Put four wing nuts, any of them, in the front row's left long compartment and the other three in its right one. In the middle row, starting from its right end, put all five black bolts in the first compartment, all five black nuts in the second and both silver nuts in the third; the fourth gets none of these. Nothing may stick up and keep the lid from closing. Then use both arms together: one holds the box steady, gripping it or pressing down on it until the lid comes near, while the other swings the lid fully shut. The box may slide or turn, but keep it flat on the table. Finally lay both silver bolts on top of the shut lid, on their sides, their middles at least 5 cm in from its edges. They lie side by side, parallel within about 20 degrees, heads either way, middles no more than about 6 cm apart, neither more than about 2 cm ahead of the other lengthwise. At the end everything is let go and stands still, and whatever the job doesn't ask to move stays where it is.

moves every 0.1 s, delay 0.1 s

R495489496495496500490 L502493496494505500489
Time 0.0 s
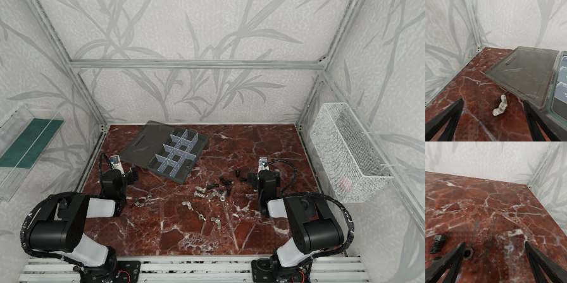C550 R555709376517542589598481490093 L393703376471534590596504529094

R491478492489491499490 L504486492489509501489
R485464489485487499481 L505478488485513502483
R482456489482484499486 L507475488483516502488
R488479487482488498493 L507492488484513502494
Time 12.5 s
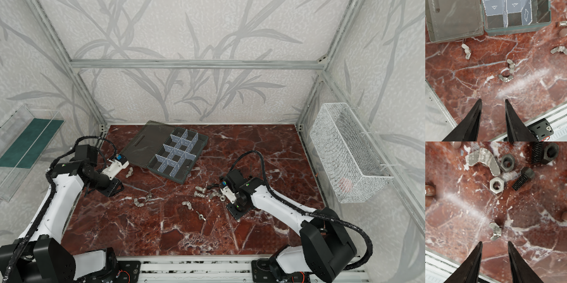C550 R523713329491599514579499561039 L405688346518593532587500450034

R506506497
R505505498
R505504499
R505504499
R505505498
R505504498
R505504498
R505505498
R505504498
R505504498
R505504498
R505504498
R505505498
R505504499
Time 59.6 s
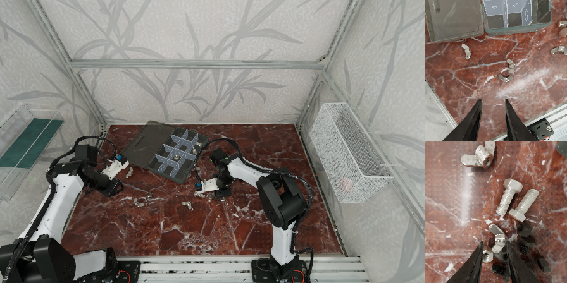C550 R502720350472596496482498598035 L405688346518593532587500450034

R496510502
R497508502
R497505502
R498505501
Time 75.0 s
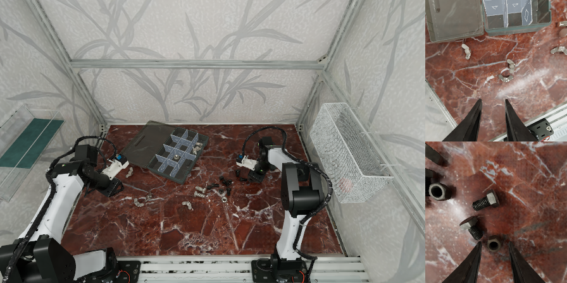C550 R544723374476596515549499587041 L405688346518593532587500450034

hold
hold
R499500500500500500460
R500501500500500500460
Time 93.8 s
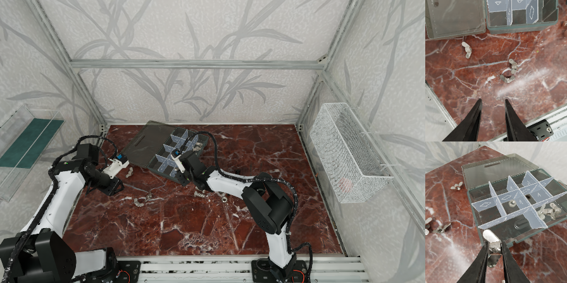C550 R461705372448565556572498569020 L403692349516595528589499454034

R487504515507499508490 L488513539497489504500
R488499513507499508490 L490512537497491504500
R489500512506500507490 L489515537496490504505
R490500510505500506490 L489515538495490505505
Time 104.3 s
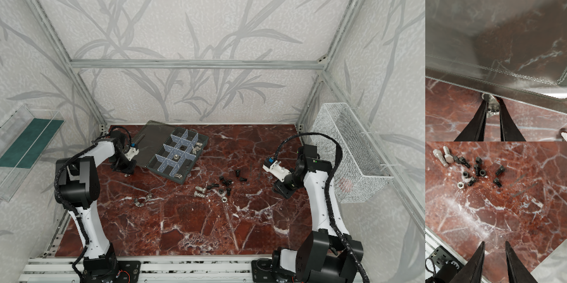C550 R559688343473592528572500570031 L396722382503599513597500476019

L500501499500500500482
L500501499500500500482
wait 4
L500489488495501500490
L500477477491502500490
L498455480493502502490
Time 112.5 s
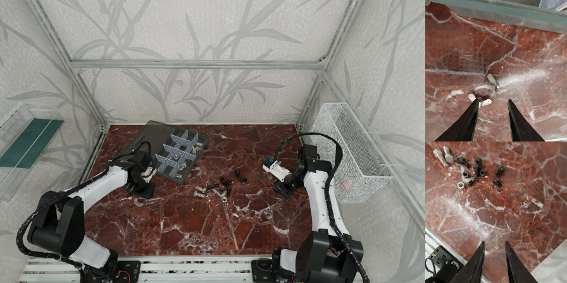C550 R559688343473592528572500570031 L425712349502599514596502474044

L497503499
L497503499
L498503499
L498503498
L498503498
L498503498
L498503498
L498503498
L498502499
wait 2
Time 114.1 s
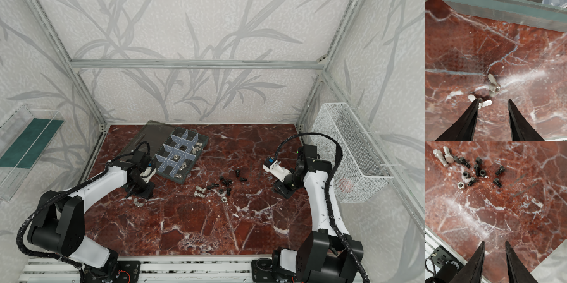C550 R559688343473592528572500570031 L425714349503599513597500474044

L501517502
L502511503
L502509504
L502508505
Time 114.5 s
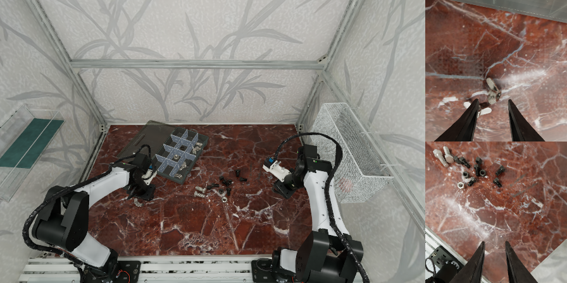C550 R559688343473592528572500570031 L425718349503599512597500474044

L501510503
L501507502
L501506502
L501507502
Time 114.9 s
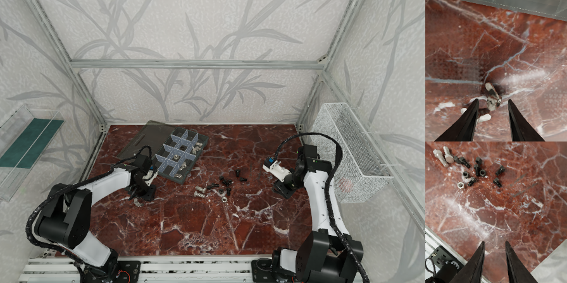C550 R559688343473592528572500570031 L425721350503599512597500474044

L501509501
L501509501
L501505502
L501502502
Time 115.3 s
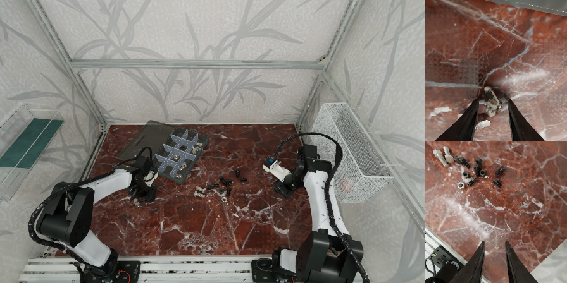C550 R559688343473592528572500570031 L425723350503599512597500474044

L501502502
L501502502
L501502502
L501502502
L501502502
L501502502
L501502502500499500460
L501502502500499500460
L501502501500500500476
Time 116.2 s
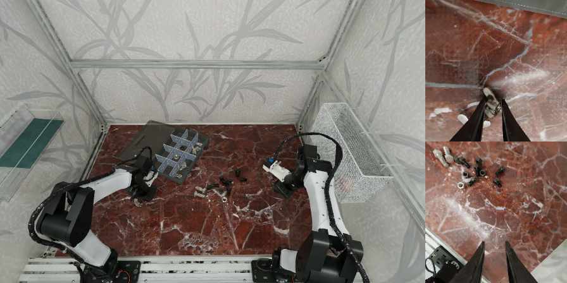C550 R559688343473592528572500570031 L425723350504599512597500474023

L501502501500500500478
L501502501500499500478
L501502501500499500478
L501502501
L501502501
L501502501
L501502501
L501502501
L501502501
L501502501
L501502501
L501491487494501499490
L501479474488503498490
L502457476488502494490
L503436486493500490490
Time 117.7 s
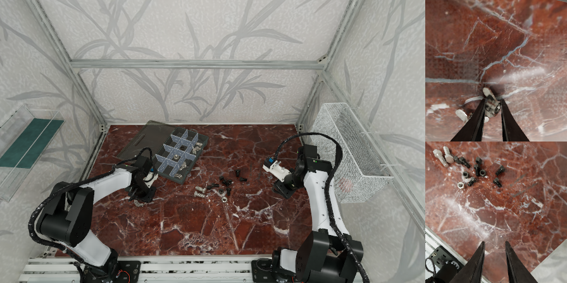C550 R559688343473592528572500570031 L425720345505600503596496473023

L513426507499498487490
L523427518501498486490
L532451519498499487490
L535473517494499488490
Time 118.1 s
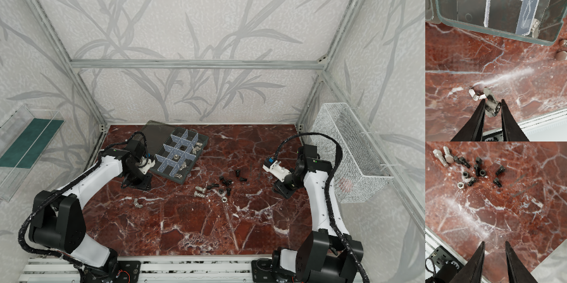C550 R559688343473592528572500570031 L430698355518598511595485474023

L536490515491499490490
L529495508492499493490
L530491513496499492490
L532490517497499492490
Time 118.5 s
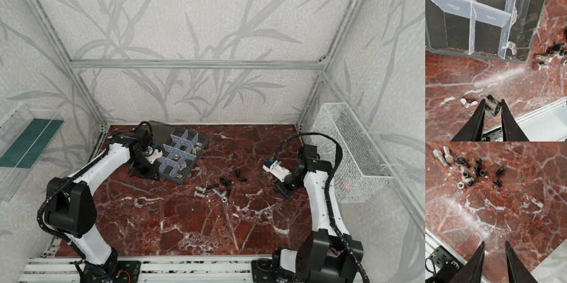C550 R559688343473592528572500570031 L438698360525597504594476475023

L538490525498499491490
L531493518498499492490
L530496517499499492490
L532497521500500492490
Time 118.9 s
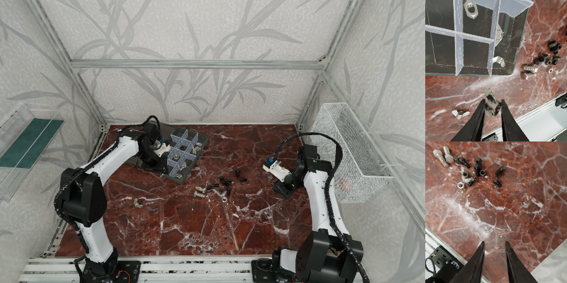C550 R559688343473592528572500570031 L446698367531595502592470475023

L538498530502500491490
L533497525502501492490
L530506520502500492490
L529514518502500492490
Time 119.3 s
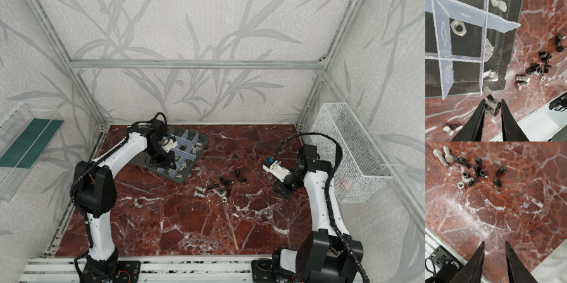C550 R559688343473592528572500570031 L453700375536593503590466474023

L526513515502500493490
L523519509501500494490
L518522503500500495490
L515524498499500497490
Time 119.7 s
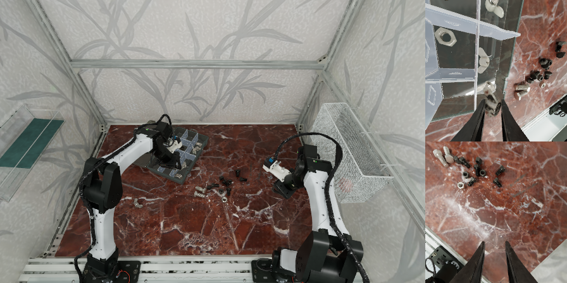C550 R559688343473592528572500570031 L458707378540592503589463474023

L513525495497500498490
L512515496498500498514
L511506498500500498506
L509500500500500498505
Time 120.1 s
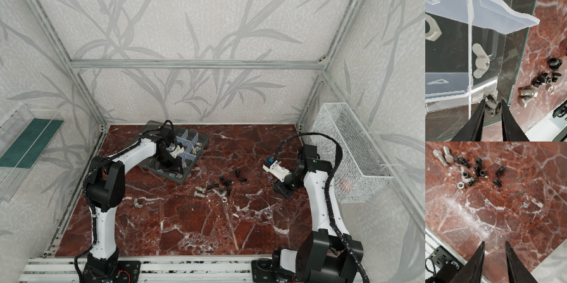C550 R559688343473592528572500570031 L460714377541591501588461473031

L504500500
L503500500
L503500500
L504500500
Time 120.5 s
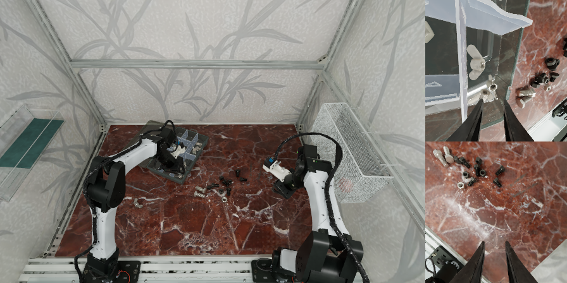C550 R559688343473592528572500570031 L460714377541591501588461473029

L499489496498497503500
L494478492497495507500
L508463489502495509504
L524449488508496509500
L539451483511499507510
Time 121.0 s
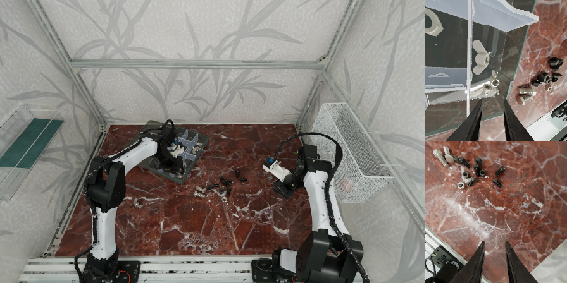C550 R559688343473592528572500570031 L461710375534594501592468476032

L543456481512500504508
L539467483512498503505
L525477491509496503500
L526481491509497502500
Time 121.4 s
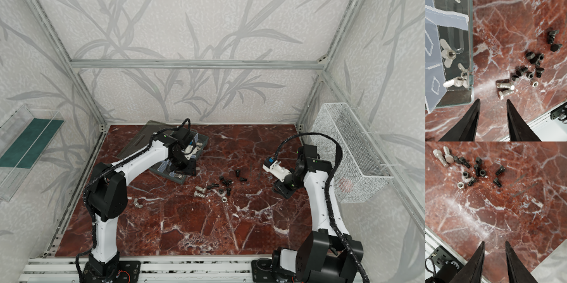C550 R559688343473592528572500570031 L475703367529595507592475469040

L530483489509499502500
L537483486510500501500
L534483488509500500500
L535487490509500499500
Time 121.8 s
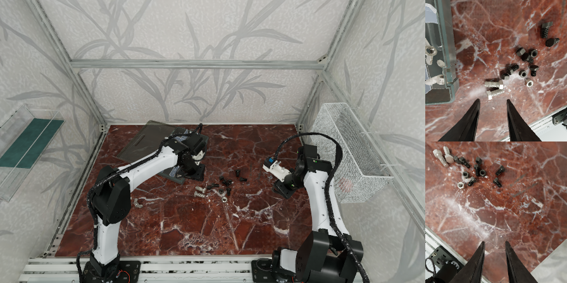C550 R559688343473592528572500570031 L484703361526596510591479464040

L536492493509500500500
L539497492509500500500
L535499494508500500500
L529508496506500501500
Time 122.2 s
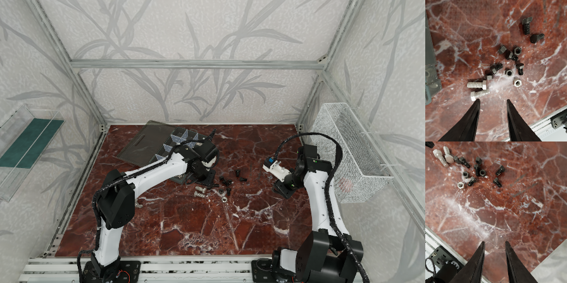C550 R559688343473592528572500570031 L494703356525596514590483460040

L522510501505499501500
L519510504505499500500
L517508505505498500500
L517504503505499499500
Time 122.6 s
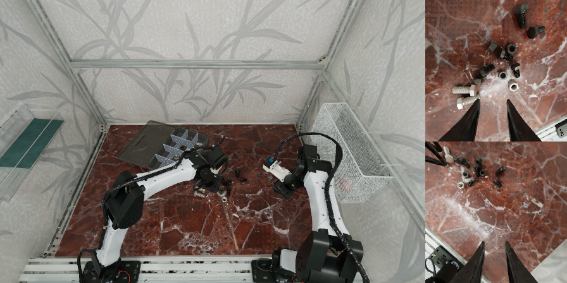C550 R559688343473592528572500570031 L498709355522596515590486459040

L515503502504499499500
L513502504504499499500
L511502505504498499500
L510503505503498499500
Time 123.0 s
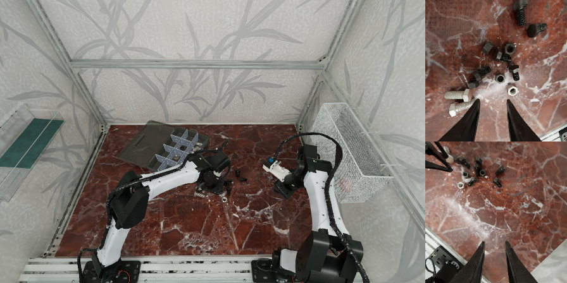C550 R559688343473592528572500570031 L500712355521596516590487458040

L510503504503499499500
L510502503503499499500
L509500502503499499500
L509498502503499499500
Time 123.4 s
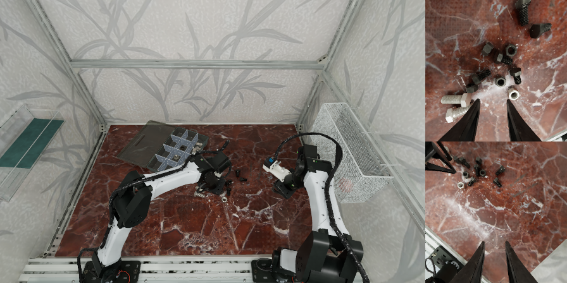C550 R559688343473592528572500570031 L501714356521596516590487458040

L508497502503499499500
L507497501503499499500
L507497501503499499500
L507497501
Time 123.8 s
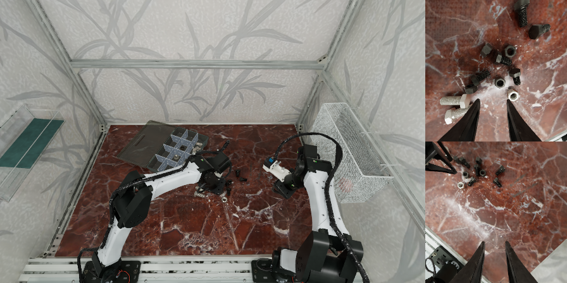C550 R559688343473592528572500570031 L501714356522596517590487458040

L506498501
L506498500
L506498500
L505498500
L505498500
L505498500
L505498500
L505498500
L505498500
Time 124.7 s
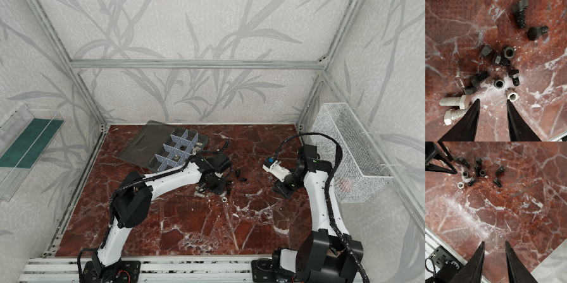C550 R559688343473592528572500570031 L502713356522596518590487458040

L504498501
L502498502
L501499503
L501499502
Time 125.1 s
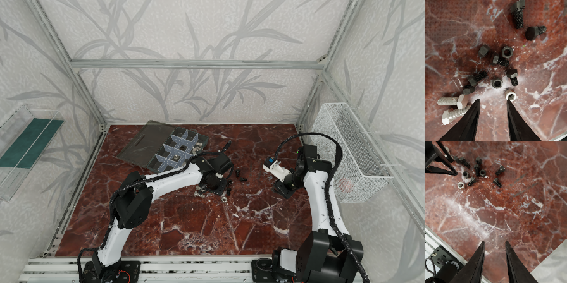C550 R559688343473592528572500570031 L502713356522596519590488458040

L501499502
L501499502
L501499502
L501499502
L501499502
L501499502
L504503503
L506507504
L508511505
L509511505500499499500
L508505505
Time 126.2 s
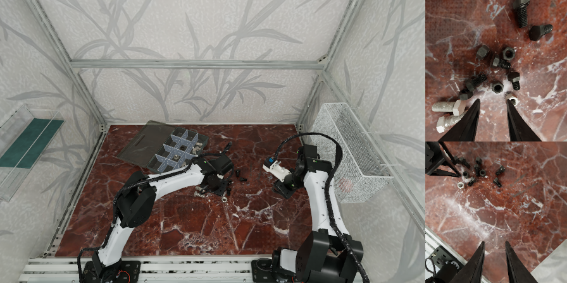C550 R559688343473592528572500570031 L503718356521596518590488459040

L508503505
L508503504
L507504504
L506503503
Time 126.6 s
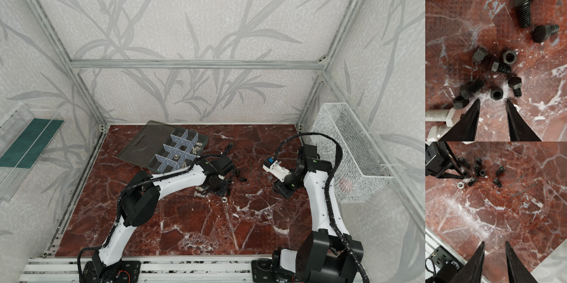C550 R559688343473592528572500570031 L504720357521596518590488459040

L505503502
L505503502
L505505503
L504506502
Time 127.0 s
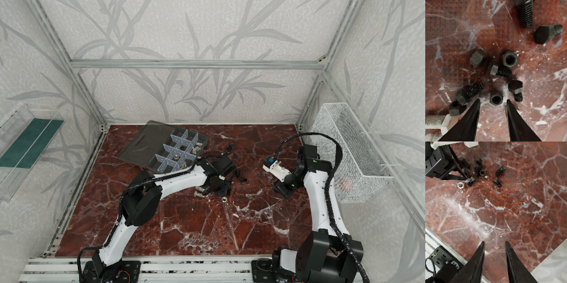C550 R559688343473592528572500570031 L505721358522596519590488459040

L503504501
L502502500
L502502500
L502502500
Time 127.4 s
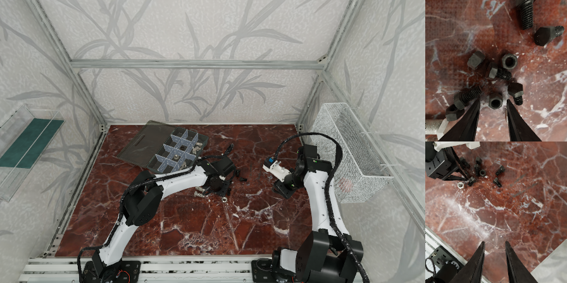C550 R559688343473592528572500570031 L506722358522596519590487459040

L502502500
L502502500
L502502500
L502502500
L502502500
L501502500
L501502499500500500460
L501502499500500500460
L500501499500500500479
L500501499500500500479
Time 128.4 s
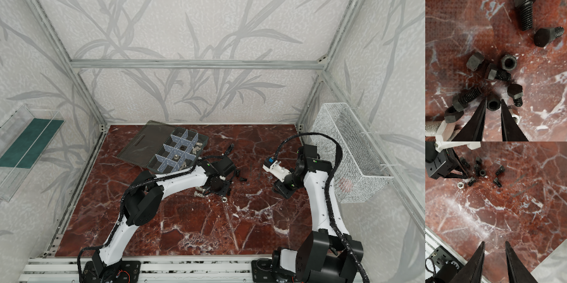C550 R559688343473592528572499570031 L506722358522595520590487459022

L500501499500500500479
hold
hold
hold
hold
hold
L499501499
L499501499
L499501499
L499501499
L499501499
L499501499
L499501499
L499501499
L499501499
L499501499
L499501499
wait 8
L490491494499500504490
L482481490498501508490
L481460489501503508490
L482438490503505507490
L484420505508507502490
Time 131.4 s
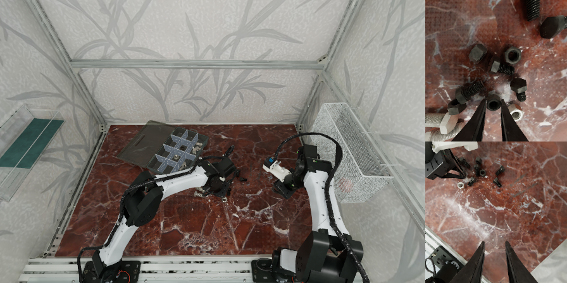C550 R559688343473592528572499570031 L502721355514598516591493459022

L492426512510506498490
L490424522513507496490
L482443531512505497490
L474454541511504498490
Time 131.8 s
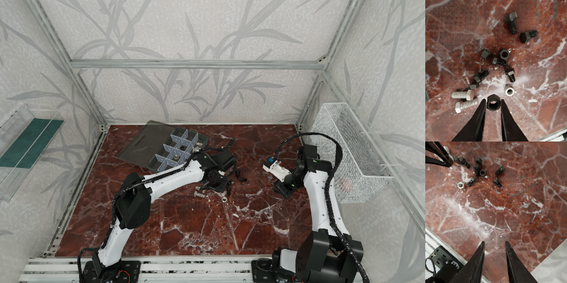C550 R559688343473592528572499570031 L502705358518596522588495452022

L470460547512503498490
L479463536511503498490
L482463534511504497490
L482463537512505496490
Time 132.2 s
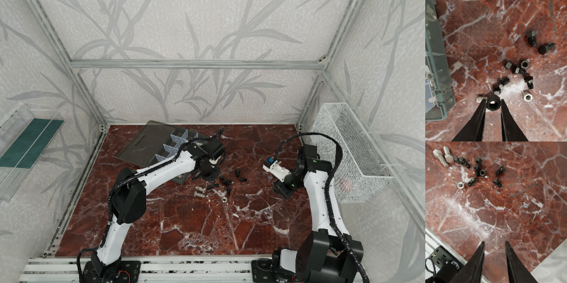C550 R559688343473592528572499570031 L492704368515596525588499452022

L480463543513505496490
L475463549513504496490
L474464549513505496490
L477465547513506496490
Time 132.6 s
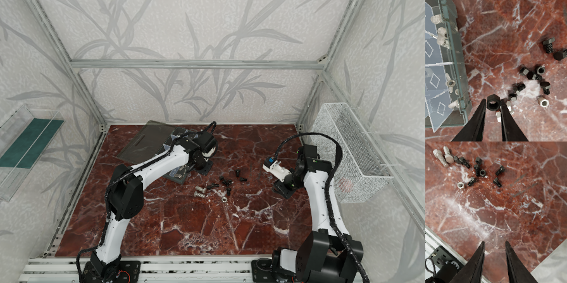C550 R559688343473592528572499570031 L483703379515594529587502451022

L479469545512506496490
L479471546512506496490
L480474546511506496490
L480478547511506497490
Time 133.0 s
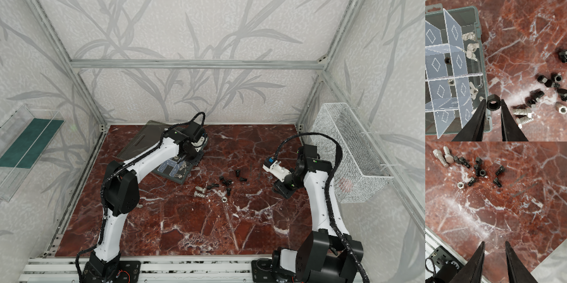C550 R559688343473592528572499570031 L475699390516592535586504449022

L479482547511505498490
L479483547511505499490
L486482537510505498490
L488482539511504497490
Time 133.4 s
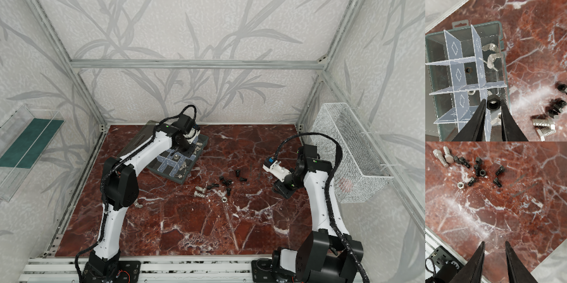C550 R559688343473592528572499570031 L467700401516591539585508448022

L487484542512503497490
L485485549513502497490
L485497547513502498490
L487507542511502498490
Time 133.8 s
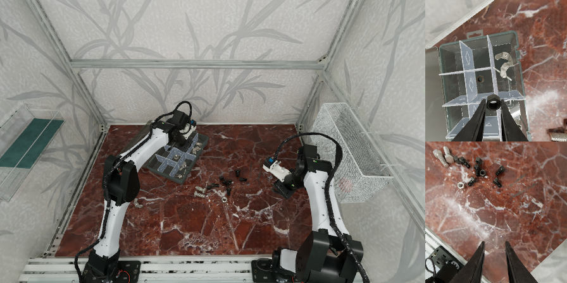C550 R559688343473592528572499570031 L462702411516589544585510448021

L494504531510502498490
L499510524508502498490
L502515518506502499490
L501516517505502499490
